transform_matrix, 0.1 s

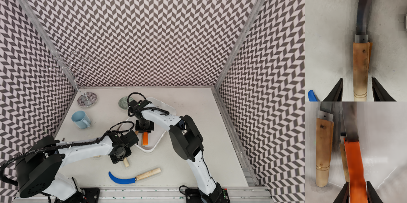R 319 -6 61, 0 0 -100, 3 -100 0, 25. L 192 126 26, 13 11 -98, 52 -85 -3, 45. Camera -41 -58 798, 63 1 -78, 0 -100 -1
right matrix: 1.000 0.026 -0.002 0.319 0.026 -1.000 -0.001 -0.006 -0.002 0.001 -1.000 0.061; gripper: 0.025
left matrix: 0.841 0.524 0.131 0.192 0.513 -0.851 0.112 0.126 0.171 -0.027 -0.985 0.026; gripper: 0.045

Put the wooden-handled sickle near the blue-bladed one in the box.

right matrix: 1.000 0.025 -0.004 0.320 0.025 -1.000 -0.001 -0.006 -0.004 0.001 -1.000 0.044; gripper: 0.000
left matrix: 0.846 0.512 0.147 0.198 0.503 -0.859 0.094 0.124 0.175 -0.006 -0.985 0.020; gripper: 0.046
